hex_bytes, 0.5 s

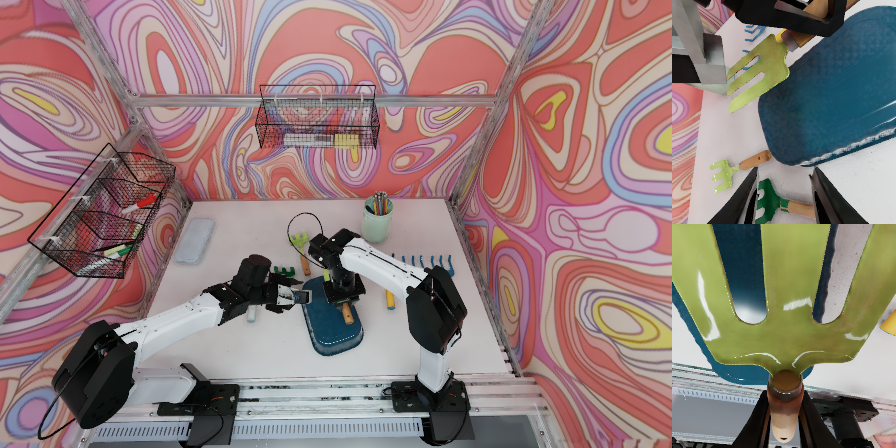R 24 771 337, 5 99 -16, 96 0 28, 23. L -111 771 382, 66 65 38, -9 57 -82, 44. Camera 899, 0 77 64, 100 0 0

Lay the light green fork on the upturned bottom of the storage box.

800800800800800800ED07A16F086D79965F3BD8C2
